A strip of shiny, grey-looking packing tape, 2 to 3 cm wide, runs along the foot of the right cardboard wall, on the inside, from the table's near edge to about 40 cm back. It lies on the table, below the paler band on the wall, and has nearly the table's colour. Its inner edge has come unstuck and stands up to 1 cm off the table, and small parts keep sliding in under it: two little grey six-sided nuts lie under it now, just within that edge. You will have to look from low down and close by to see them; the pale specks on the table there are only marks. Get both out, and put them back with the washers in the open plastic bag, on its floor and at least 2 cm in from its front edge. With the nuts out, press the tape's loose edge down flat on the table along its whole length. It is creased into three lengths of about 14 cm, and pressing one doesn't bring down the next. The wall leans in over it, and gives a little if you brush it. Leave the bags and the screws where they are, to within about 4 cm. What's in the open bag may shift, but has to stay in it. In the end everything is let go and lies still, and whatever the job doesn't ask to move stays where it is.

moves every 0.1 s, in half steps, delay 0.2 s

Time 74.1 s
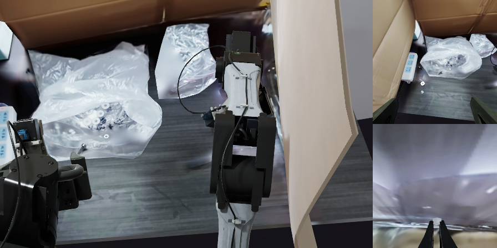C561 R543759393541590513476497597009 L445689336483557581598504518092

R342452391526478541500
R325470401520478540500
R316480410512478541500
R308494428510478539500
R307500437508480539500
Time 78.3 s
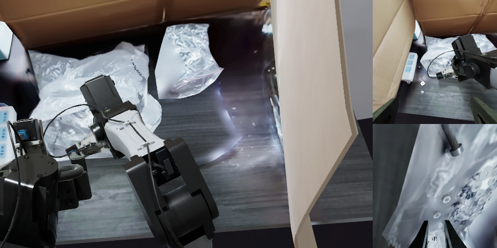C561 R465760383494592538454463581023 L445689336483557581598504518092

R544460418
R568466398
R582472397
R592484416506528497500
R596492437511552493500
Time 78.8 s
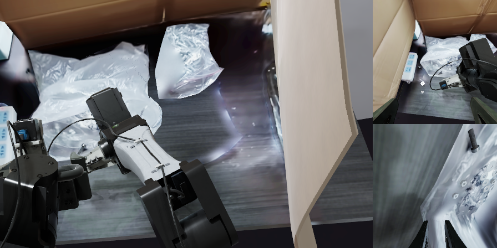C561 R472752367494592539454463580023 L445689336483557581598504518092

R608504458513576491500
R620508465515590489500
R630508468517596488500
R638506467517600486500
R638504467519602486500
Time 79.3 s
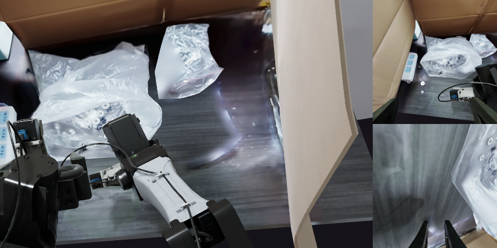C561 R488749358512589544484458589023 L445689336483557581598504518092

R636502467521602486500
R636502465523600486500
R634500463525600486500
R633504458524598484500
R629506458522598484500
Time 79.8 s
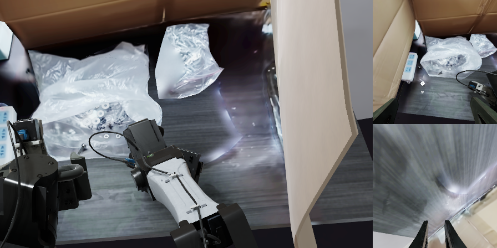C561 R510748353543583535534449579023 L445689336483557581598504518092

R622510459522596484500
R614510467522592484500
R609508476532574485500
R609512476536556483500
R614522463534544483500
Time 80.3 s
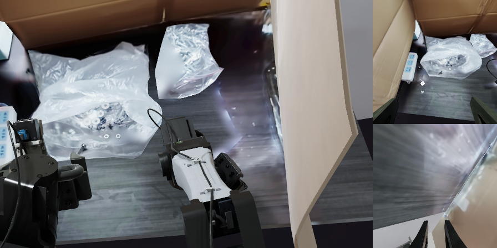C561 R532750346562577511567440544023 L445689336483557581598504518092

R618530441526536482500
R597522447518528484500
R575518449507518485500
R544512462499510488500
R527506466495504489500
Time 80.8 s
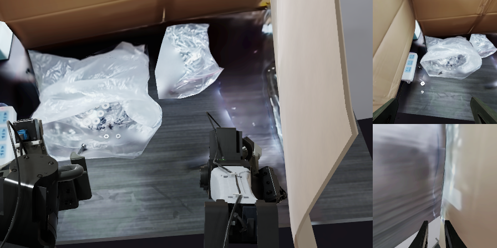C561 R551755343569571513570430510023 L445689336483557581598504518092

R517502473495502491500
R515502473495504491500
R515502473495504493500
R514502475495504493500
R512502479497504494500
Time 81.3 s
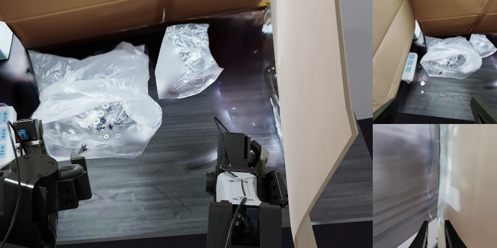C561 R552755342570570511569429510023 L445689336483557581598504518092

R507500489
R505500494
hold
hold
hold
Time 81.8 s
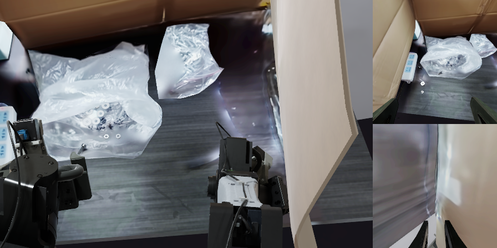C561 R554756339573568509567427511023 L445689336483557581598504518092

hold
R511506513500500502495
R524512524500500502495
R531520533498498502492
R532528539494496501492
R527528537496496502493
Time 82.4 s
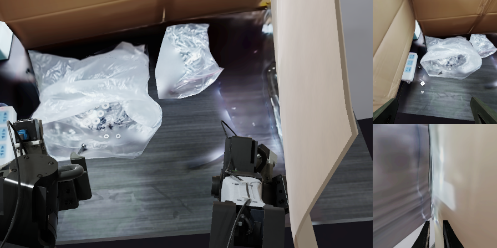C561 R557757341573568510567426508016 L445689336483557581598504518092

R521526534498496502495
R513526531500498502495
R508530523498498502495
R506522521
R502524518499498506500
